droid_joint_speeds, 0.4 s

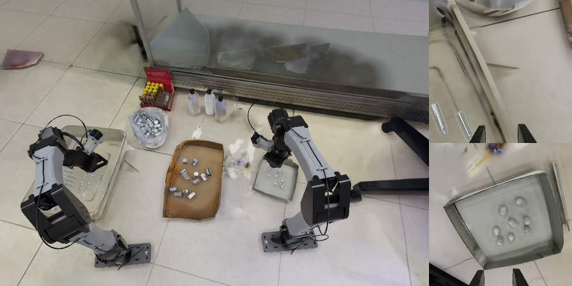R joints 5 87 75 -77 0 -40, 260 -285 152, 0 0 -100, 71 -70 0, 26. L joints 26 94 78 -66 29 57, 323 379 165, 33 -38 -87, -57 -81 14, 29. Camera -143 -40 989, 52 -2 -85, -8 -100 -2

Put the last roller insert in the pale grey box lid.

[0.00, 0.01, 0.01, -0.01, -0.01, 0.00, 0.71, 0.00, 0.00, 0.00, 0.00, 0.00, 0.00, 0.69]
